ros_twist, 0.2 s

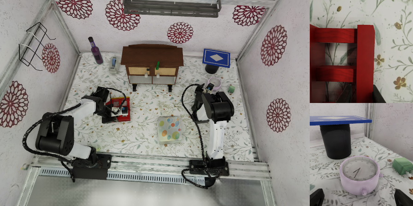R 457 -344 47, 83 -54 -11, -54 -84 0, 93. L 237 211 25, 6 -35 -94, -99 -15 -1, 27. Camera -122 -21 935, 46 1 -89, 5 -100 1

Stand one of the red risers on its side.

right_twist: {linear: {x: 0.000, y: 0.000, z: 0.000}, angular: {x: 0.00, y: 0.00, z: 0.00}}
right_gripper: {position: 0.093}
left_twist: {linear: {x: -0.002, y: -0.001, z: 0.002}, angular: {x: -0.01, y: -0.01, z: 0.02}}
left_gripper: {position: 0.006}
